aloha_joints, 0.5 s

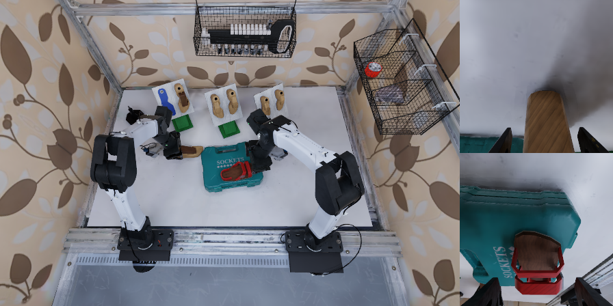R joints 32 101 78 -61 -16 109, 267 -85 120, -6 30 -95, -97 -24 -1, 74. L joints -8 112 74 -47 13 -112, 362 220 37, 5 -24 -97, 97 23 0, 62. Camera -122 -27 947, 47 3 -88, 1 -100 -2
[-0.140, 1.952, 1.284, -0.813, 0.232, -1.946, 0.65, 0.552, 1.755, 1.357, -1.064, -0.285, 1.905, 0.78]

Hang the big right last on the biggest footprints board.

[-0.147, 1.968, 1.269, -0.773, 0.232, -1.955, 0.65, 0.552, 1.755, 1.357, -1.064, -0.285, 1.905, 0.78]
